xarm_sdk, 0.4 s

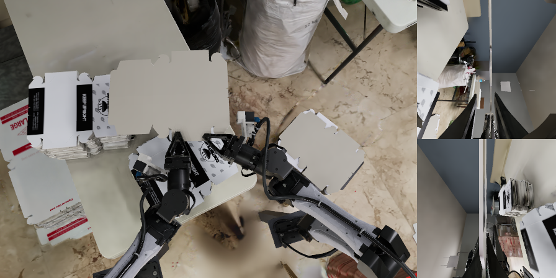R 331 -59 298, 68 73 0, 1 -1 -100, 2. L 352 16 290, 97 -25 -3, 1 -5 100, 28. Camera 165 -19 1028, 22 -5 -97, -28 -96 -1
right.set_servo_cartesian([330.5, -59.3, 298.2, -90.0, -0.5, -43.1])
right.set_gripper_position(21)
left.set_servo_cartesian([352.0, 16.3, 290.2, 91.4, -2.3, 75.7])
left.set_gripper_position(258)

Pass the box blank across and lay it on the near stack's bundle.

right.set_servo_cartesian([330.5, -59.3, 296.5, -90.4, -0.4, -43.1])
right.set_gripper_position(0)
left.set_servo_cartesian([306.5, 39.9, 304.5, 89.9, 0.2, 76.6])
left.set_gripper_position(621)
